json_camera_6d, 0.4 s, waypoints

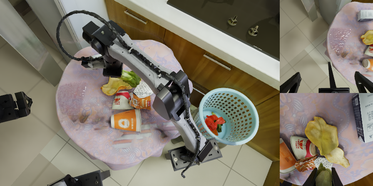R -97 -80 732, -3 32 95, 7 -95 32, 24. L -367 36 525, -11 -10 99, 97 -24 8, 93. Camera 806, 0 -34 -94
{"right": {"position": [-0.097, -0.080, 0.732], "rotation": [-0.997, -0.074, -0.005, 0.069, -0.946, 0.317], "gripper": 0.024}, "left": {"position": [-0.367, 0.036, 0.525], "rotation": [-0.229, -0.965, -0.127, 0.967, -0.240, 0.082], "gripper": 0.093}}

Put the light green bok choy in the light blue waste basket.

{"right": {"position": [0.011, -0.062, 0.725], "rotation": [-0.857, -0.511, 0.062, 0.511, -0.832, 0.215], "gripper": 0.018}, "left": {"position": [-0.367, 0.036, 0.525], "rotation": [-0.229, -0.965, -0.126, 0.967, -0.240, 0.082], "gripper": 0.093}}
